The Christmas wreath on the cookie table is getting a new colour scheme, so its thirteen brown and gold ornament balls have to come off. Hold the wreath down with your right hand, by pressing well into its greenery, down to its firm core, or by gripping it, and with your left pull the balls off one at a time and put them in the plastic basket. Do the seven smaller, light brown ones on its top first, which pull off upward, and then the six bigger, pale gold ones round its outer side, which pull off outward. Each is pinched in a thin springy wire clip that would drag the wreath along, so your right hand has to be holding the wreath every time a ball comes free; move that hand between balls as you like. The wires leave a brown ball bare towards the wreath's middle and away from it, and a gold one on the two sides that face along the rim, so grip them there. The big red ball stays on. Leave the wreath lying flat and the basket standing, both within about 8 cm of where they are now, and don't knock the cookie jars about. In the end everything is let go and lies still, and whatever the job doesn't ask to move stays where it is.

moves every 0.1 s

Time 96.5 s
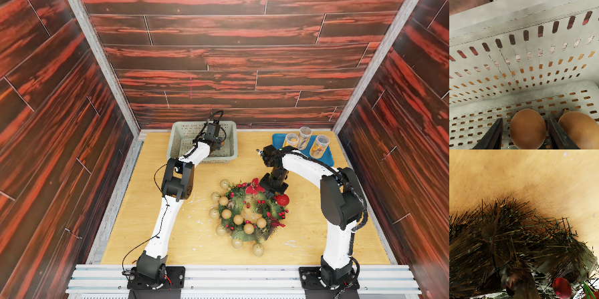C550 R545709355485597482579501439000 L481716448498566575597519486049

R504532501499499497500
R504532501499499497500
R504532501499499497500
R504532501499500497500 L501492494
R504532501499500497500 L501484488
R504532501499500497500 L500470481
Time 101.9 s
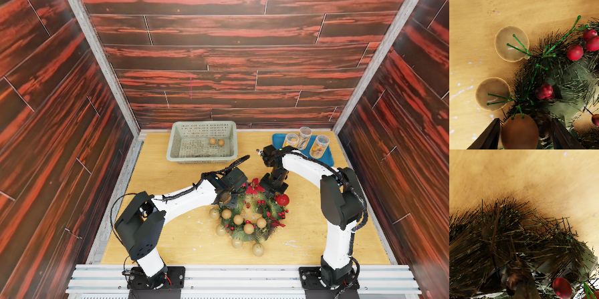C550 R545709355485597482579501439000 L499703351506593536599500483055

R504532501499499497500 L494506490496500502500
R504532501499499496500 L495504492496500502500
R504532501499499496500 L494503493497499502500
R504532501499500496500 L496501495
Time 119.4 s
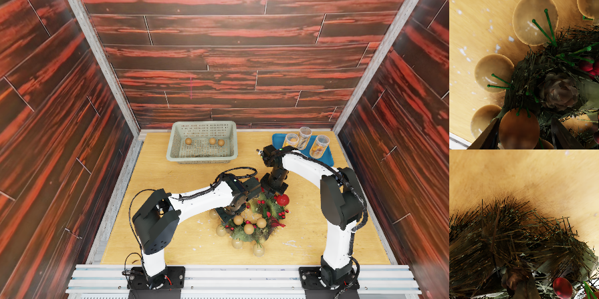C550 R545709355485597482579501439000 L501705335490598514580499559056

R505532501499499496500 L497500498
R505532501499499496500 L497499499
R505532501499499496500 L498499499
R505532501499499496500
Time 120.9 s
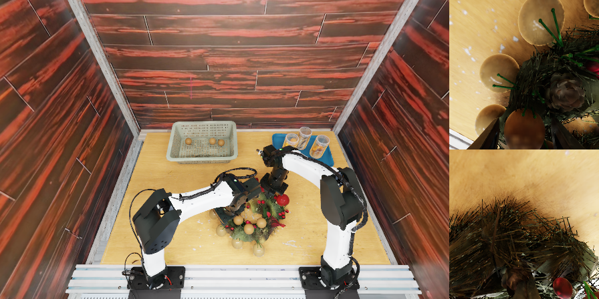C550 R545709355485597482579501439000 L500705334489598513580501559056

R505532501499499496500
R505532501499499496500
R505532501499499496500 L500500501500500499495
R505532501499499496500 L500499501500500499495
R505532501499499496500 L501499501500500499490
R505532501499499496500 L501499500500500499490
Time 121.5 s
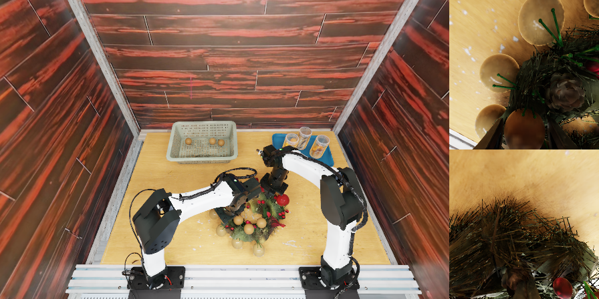C550 R545709355485597482579501439000 L500705334489598513580501559046

R505532501499499496500 L501499500500500499490
R505532501499499496500 L501499500500500499490
R505532501499499496500 L501500500500500500490
R505532501499499496500 L502500500501500499490
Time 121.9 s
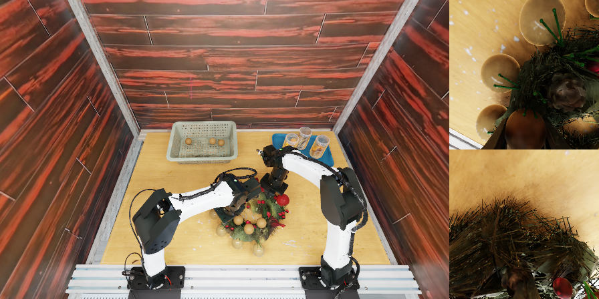C550 R545709355485597482579501439000 L500705334488598513580502559037

R505532501499499496500 L502500501501500499495
R505532501499499496500 L502500501501500499495
R505532501499499496500 L501491501501500499495
R505532501499499496500 L501482501501500499505
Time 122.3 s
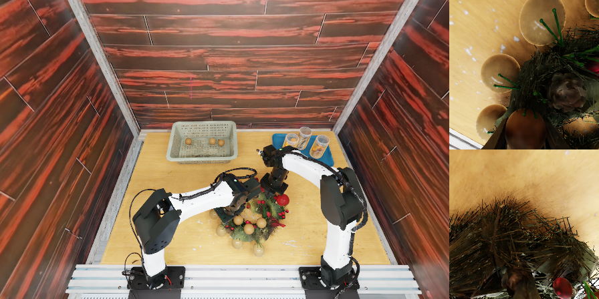C550 R545709355485597482579501439000 L500705334488598513580502559037

R505532501499499496500 L501467502
R505532501499499496500 L500454503
R505532501499499496500 L494446516504502500500
R505532501499499496500 L482446524505504502500
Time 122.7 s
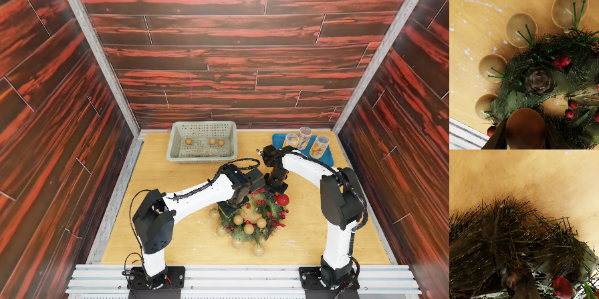C550 R545709355485597482579501439000 L503692338493598517581496559037

R505532501499499496500 L470461531504504505500
R505532501499499496500 L466475535505505506500
R505532501499499496500 L467486534505506507500
R505532501499499496500 L476490524503506506500
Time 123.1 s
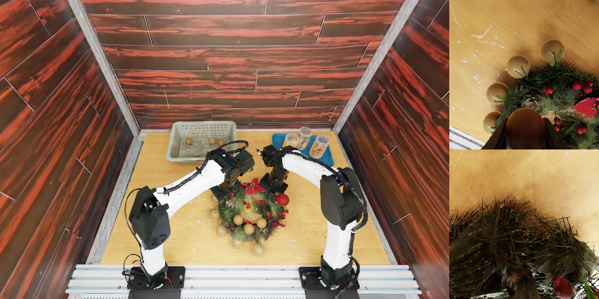C550 R545709355485597482579501439000 L495685350491597522582495557037

R505532501499499496500 L480491527505506504500
R505532501499499496500 L481494532506506503500
R505532501499499496500 L479497540507506503500
R505532501499499496500 L483498533506505503500
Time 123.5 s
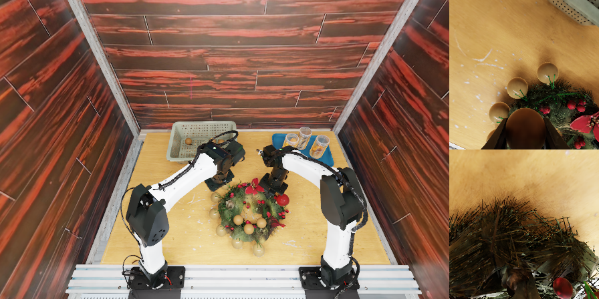C550 R545709355485597482579501439000 L489684360491596527584493554037

R505532501499499496500 L486498534507506503500
R505532501499499496500 L486500537507507503500
R505532501499499496500 L484501545508507503500
R505532501499499496500 L486501538507505503500
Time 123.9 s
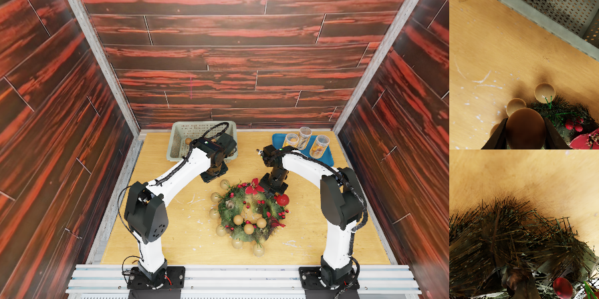C550 R545709355485597482579501439000 L484684370491594532586492550037

R505532501499499496500 L487501538507506503500
R505532501499499496500 L488500539508507503500
R505532501499499496500 L485499546509507503500
R505532501499499496500 L487500538508505503500
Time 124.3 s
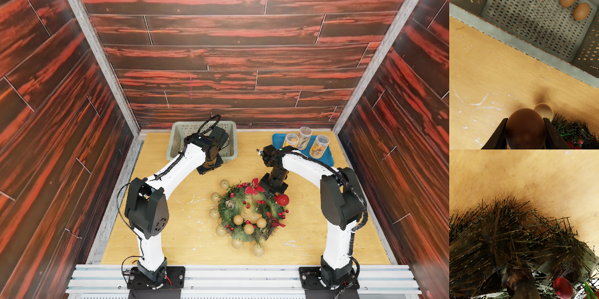C550 R545709355485597482579501439000 L480684380491592538589490545037

R505532501499499496500 L488499539508505502500
R505532501499499496500 L488499541508506502500
R505532501499499496500 L485499548509506502500
R505532501499499496500 L487500539508505502500
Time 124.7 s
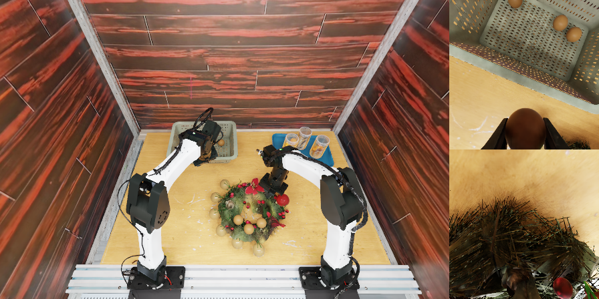C550 R545709355485597482579501439000 L474684392491589545591489541037

R505532501499499496500 L489500538508506501500
R505532501499499496500 L490499540508507501500
R505532501499499496500 L488499547509507501500
R505532501499499496500 L490500540507505500500
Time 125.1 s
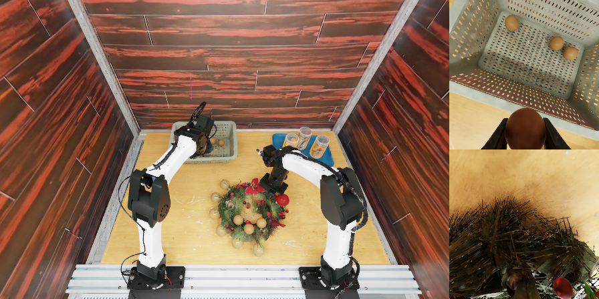C550 R545709355485597482579501439000 L469684402491586551592488536037

R505532501499499496500 L491501539507506500500
R505532501499499496500 L492500541508507500500
R505532501499499496500 L489500548509507500500
R505532501499499496500 L490500539508505499500
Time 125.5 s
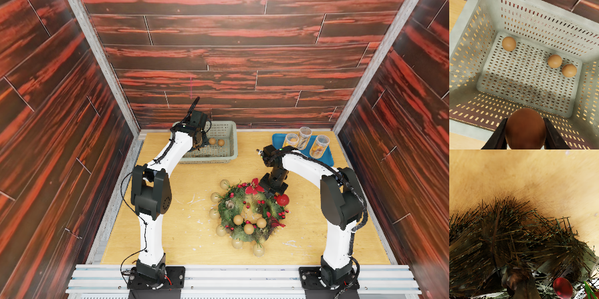C550 R545709355485597482579501439000 L465685413492583556594487532037

R505532501499499496500 L492505539507505499500
R505532501499499496500 L494508540507506499500
R505532501499499496500 L493511548509507500500
R505532501499499496500 L493510538507505500500
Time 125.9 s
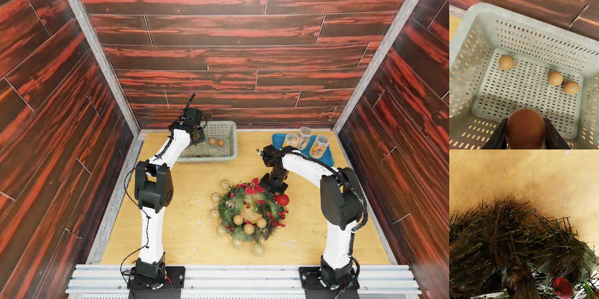C550 R545709355485597482579501439000 L462688424494580560595486528037

R505532501499499496500 L495516535507505500500
R505532501499499496500 L499519535508506499500
R505532501499499496500 L500524540509506499500
R505532501499499496500 L499520533508504499500
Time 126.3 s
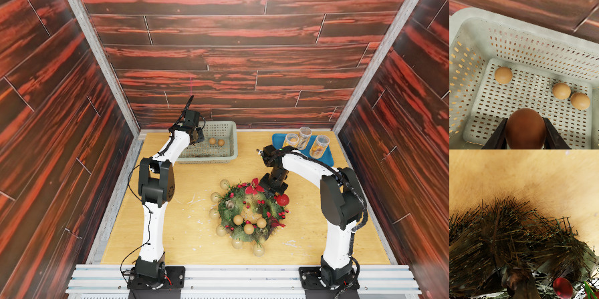C550 R545709355485597482579501439000 L460696432496578563596486523037

R505532501499499496500 L500523532507503499500
R505532501499499496500 L501523530507503498500
R505532501499499496500 L502525532507503498500
R505532501499499496500 L501522526505502498500
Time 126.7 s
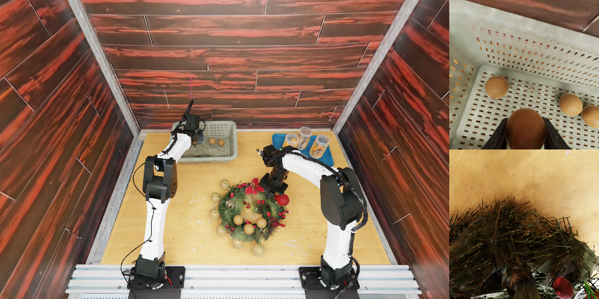C550 R545709355485597482579501439000 L460705439497576565597486522037

R505532501499499496500 L501519523504502498500
R505532501499499496500 L501514520505502498500
R505532501499499496500 L501511520505501498500
R505532501499499496500 L501512518504501499500
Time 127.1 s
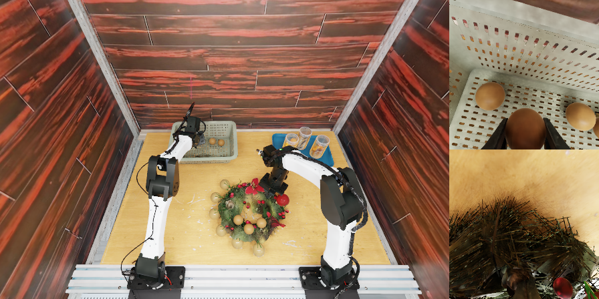C550 R545709355485597482579502439000 L460710442497576565597485521037

R505532501499499496500 L500510516504501499500
R505532501499499496500 L500509513503501499500
R505532501499499496500 L500508512503501499500
R505532501499499496500 L499509513503501499500
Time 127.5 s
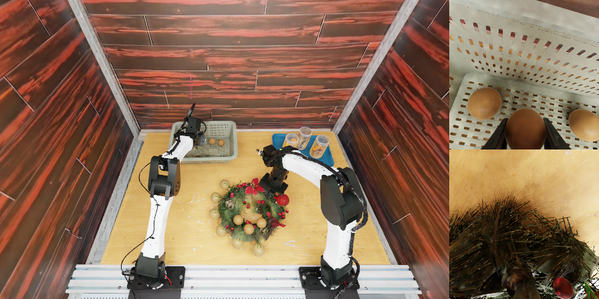C550 R545709355485597482579502439000 L460713444497575566597486520037

R505532501499499496500 L499510512503501499500
R505532501499499496500 L499511512503501498500
R505532501499499496500 L499508510503501498500
R505532501499499496500 L500505510503501498500
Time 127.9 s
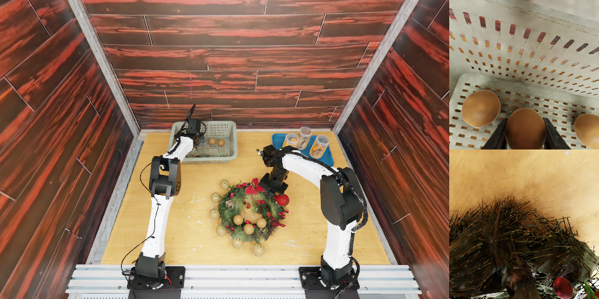C550 R545709355485597482579502439000 L460715445497575566597485520037

R505532501499499496500 L500502509503500499500
R505532501499499496500 L500501509503500499500
R505532501499499496500 L500502507
R505532501499499496500 L500504506
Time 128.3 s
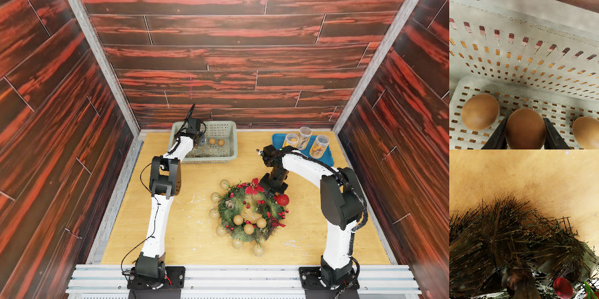C550 R545709355485597482579502439000 L460715446498574567597485520037

R505532501499499496500 L500504505
R505532501499499496500 L500502504
R505532501499499496500 L500499503
R505532501499499496500 L500497502
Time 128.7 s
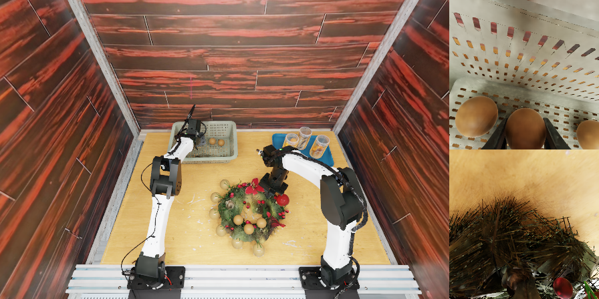C550 R545709355485597482579502439000 L460716447498574567597485520037

R505532501499499496500 L500497502
R505532501499499496500 L500498501
R505532501499499496500
R505532501499499496500
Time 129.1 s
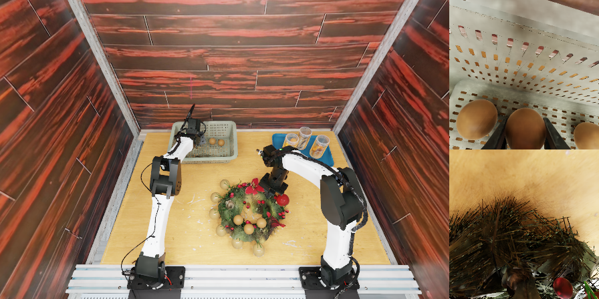C550 R545709355485597482579502439000 L460715448498573568597484520037

R505532501499499496500 L500501498
R505532501499499496500 L500502498
R505532501499499496500 L500502498
R505532501499499496500 L500502498
R505532501499499496500 L500501499
R505532501499499496500 L500502498
R505532501499499496500 L500502498
R505532501499499496500
R505532501499499496500 L500502499
R505532501499499496500
R505532501499499496500
R505532501499499496500
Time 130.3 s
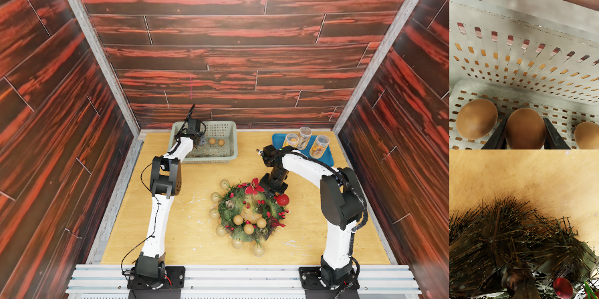C550 R545709355485597482579502439000 L460716448498573568597484520037

R505532501499499496500 L500500499500501500514
R505532501499499496500 L500500499500500500510
R505532501499499496500 L500500500500500500506
R505532501499499496500 L500497501
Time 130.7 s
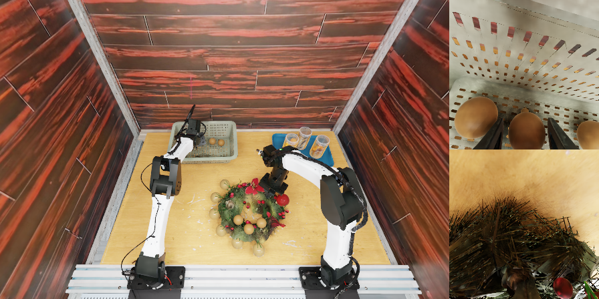C550 R545709355485597482579502439000 L460717447498574567597484520048

R505532501499499496500 L500496501
R505532501499499496500 L500496501
R505532501499499496500 L500496501
R505532501499499496500 L500487496
R505532501499499496500 L500478491
R505532501499499496500 L500462484
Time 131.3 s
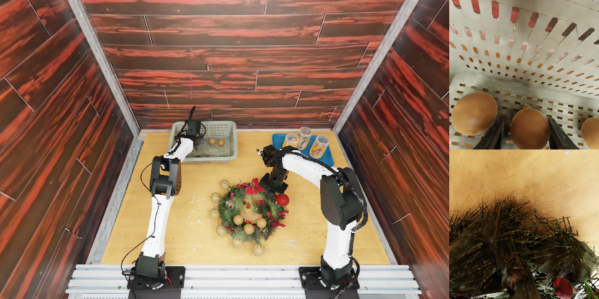C550 R545709355485597482579502439000 L459718445498576565597485520048

R505532501499499496500 L501442480
R505532501499499496500 L504422473502498499508
R505532501499499496500 L507415466501496499508
R505532501499499496500 L509432459498494499505
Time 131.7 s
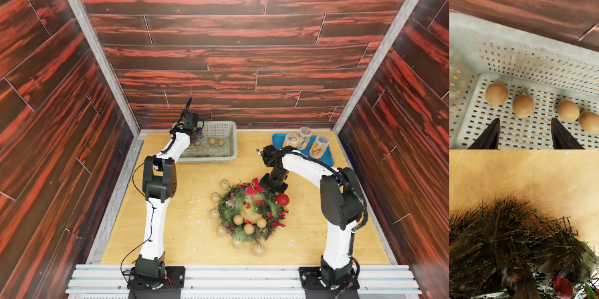C550 R545709355484597482579502439000 L459698439498574568596483521055

R505532501499499496500 L513456453495494500500
R505532501499499496500 L514476450492493500500
R505532501499499496500 L508490461492494501500
R505532501499499496500 L508491461493493501500
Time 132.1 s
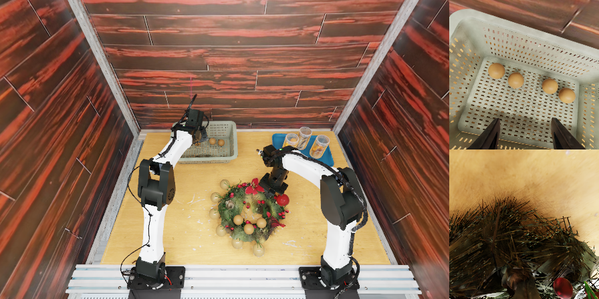C550 R545709355484597482579502439000 L465690427496577564596484525055

R505532501499499496500 L510489459495492501500
R505532501499499496500 L513486453495491501500
R505532501499499496500 L511483462498493500500
R505532501499499496500 L512484463498492500500
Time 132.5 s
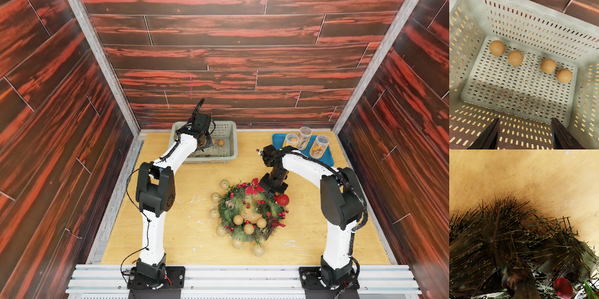C550 R545709355484597482579502439000 L471689416494580559595486529055

R505532501499499496500 L510488460497491500500
R505532501499499496500 L511492455495490501500
R505532501499499496500 L508492462496492501500
R505532501499499496500 L510491461497492501500
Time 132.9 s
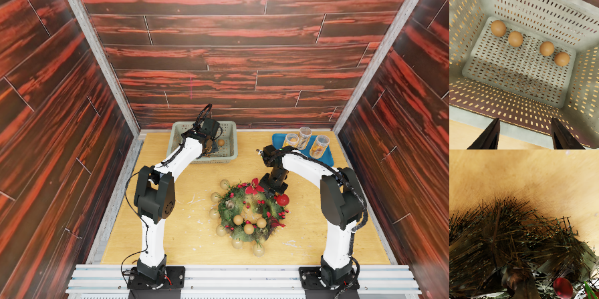C550 R545709355484597482579502439000 L476688406492583556593486534055

R505532501499499496500 L509492458496491501500
R505532501499499496500 L510492453495490501500
R505532501499499496500 L507491461496491502500
R505532501499499496500 L507492460496491502500
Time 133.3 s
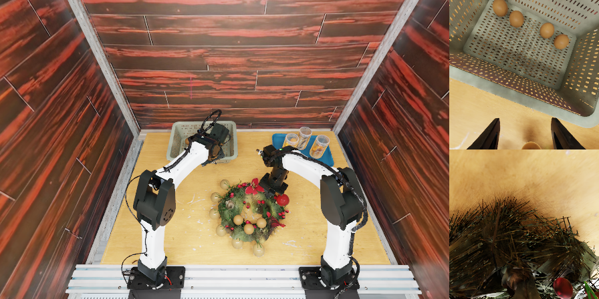C550 R545709355484597482579502439000 L482687395490585552591487539055

R505532501499499496500 L506494457496490502500
R505532501499499496500 L508495452495489502500
R505532501499499496500 L504493459496490502500
R505532501499499496500 L504492459496490503500
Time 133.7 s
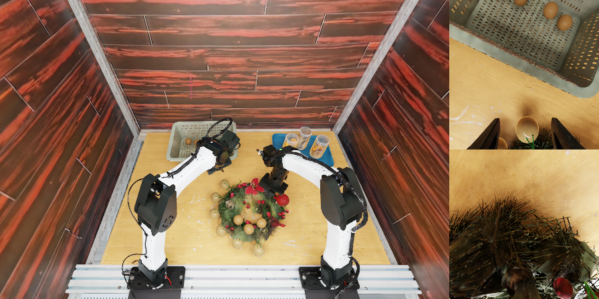C550 R545709355484597482579502439000 L489688384488587547589488545055

R505532501499499496500 L503493457495490503500
R505532501499499496500 L505493453494489503500
R505532501499499496500 L502492460496491503500
R505532501499499496500 L503490460496491503500
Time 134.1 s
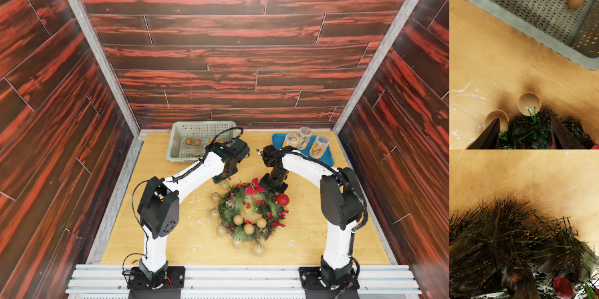C550 R545709355484597482579502439000 L494689373485590542586491550055

R505532501499499496500 L503488459497490503500
R505532501499499496500 L506487455497490503500
R505532501499499496500 L503487462498492503500
R505532501499499496500 L503487462498491502500
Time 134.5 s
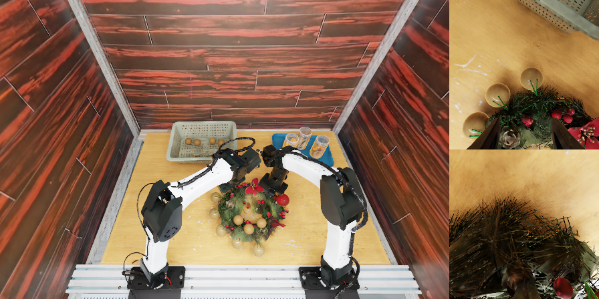C550 R545709355484597482579502439000 L500689361483591537583493555055

R505532501499499496500 L503487461497491502500
R505532501499499496500 L506487456497490502500
R505532501499499496500 L504488462497492503500
R505532501499499496500 L504493460496492503500
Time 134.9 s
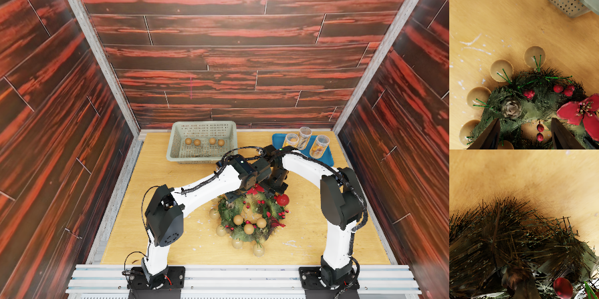C550 R545709355484597482579502439000 L505687351482592535580492559055

R505532501499499496500 L503496459495492504500
R505532501499499496500 L505499454494491504500
R505532501499499496500 L503500461494493505500
R505532501499499496500 L501512463493493506500
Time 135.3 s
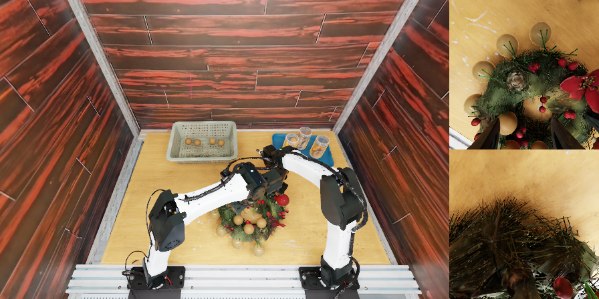C550 R545709355484597482579502439000 L511686340483593532577492563055

R505532501499499496500 L500522465493492506500
R505532501499499496500 L500528465493492507500
R505532501499499496500 L497525470494494507500
R505532501499499496500 L495527480496495506500
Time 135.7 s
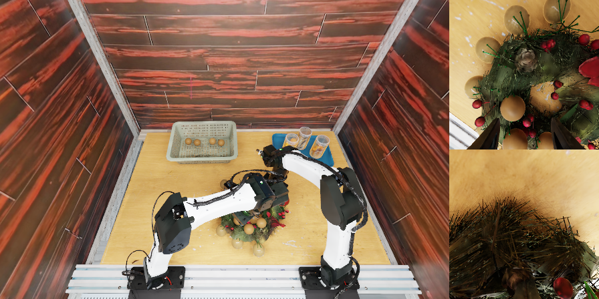C550 R545709355484597482579502439000 L514692332481594528575496566055

R505532501499499496500 L492527489497496505500
R505532501499499496500 L490527493498497505500
R505532501499499496500 L492523494498498505500
R505532501499499496500 L493520495498498505500
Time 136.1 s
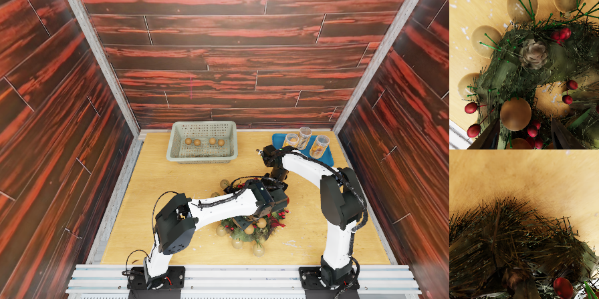C550 R545709355484597482579502439000 L514699330481594526573496568055

R505532501499499496500 L493517495498498505500
R505532501499499496500 L491516494498499506500
R505532501499499496500 L491517495498499506500
R505532501499499496500 L492518496499499505500
